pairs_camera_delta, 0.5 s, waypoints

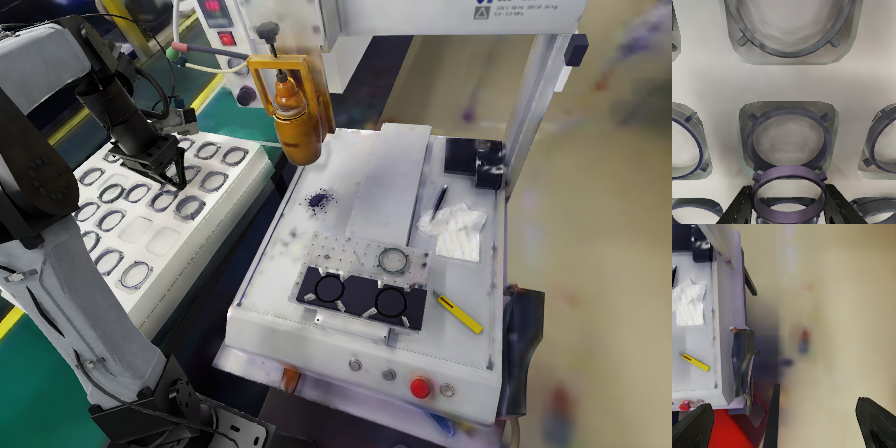R 359 -5 187, 28 12 95, 94 17 -30, 92. L -304 -79 605, 16 59 79, 90 24 -36, 46. Camera 522, -15 -58 -80

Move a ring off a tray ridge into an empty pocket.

R: position x=+0 y=+0 z=+0 | L: position x=-5 y=-16 z=-13 rotation rx=+1.5 ry=-0.5 rz=+0.0 grip=-7
